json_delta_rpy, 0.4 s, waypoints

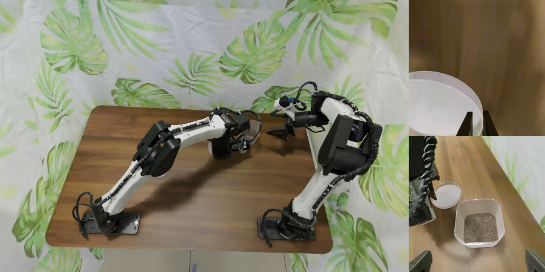R 368 -271 133, 19 82 -54, 96 -28 -8, 93. L 277 -74 15, 1 1 -100, -99 -11 -1, 10. Camera -122 -2 835, 51 -1 -86, 3 -100 3

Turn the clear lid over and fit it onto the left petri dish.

{"right": {"position": {"x": -16.4, "y": 22.4, "z": 13.3}, "rotation": {"roll": 8.8, "pitch": 17.7, "yaw": -3.7}, "grip": 1.00}, "left": {"position": {"x": 0.0, "y": 1.4, "z": 12.8}, "rotation": {"roll": -1.0, "pitch": 0.3, "yaw": 0.3}, "grip": 0.00}}
